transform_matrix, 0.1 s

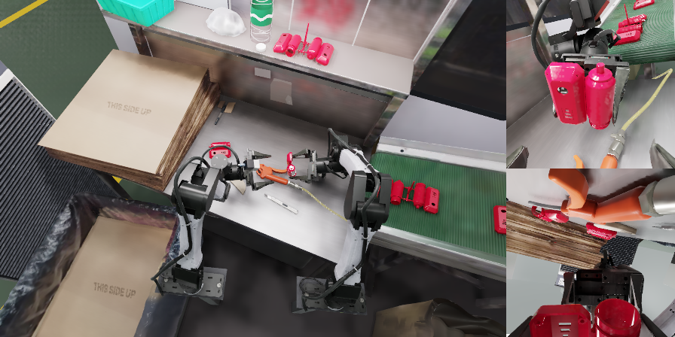R 419 -77 109, 2 94 -34, -96 -8 -28, 73. L 389 10 130, 18 -98 3, -94 -18 -29, 92. Camera -106 35 962, 51 4 -86, 9 -100 2
right matrix: 0.295 -0.955 0.023 0.419 -0.328 -0.079 0.941 -0.077 -0.898 -0.285 -0.336 0.109; gripper: 0.073
left matrix: -0.291 -0.940 0.179 0.389 -0.021 -0.181 -0.983 0.010 0.956 -0.290 0.033 0.130; gripper: 0.092

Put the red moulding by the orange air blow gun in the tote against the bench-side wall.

right matrix: 0.296 -0.955 0.023 0.419 -0.328 -0.079 0.941 -0.077 -0.897 -0.286 -0.336 0.109; gripper: 0.060
left matrix: -0.271 -0.946 0.180 0.395 -0.007 -0.185 -0.983 0.008 0.963 -0.267 0.044 0.139
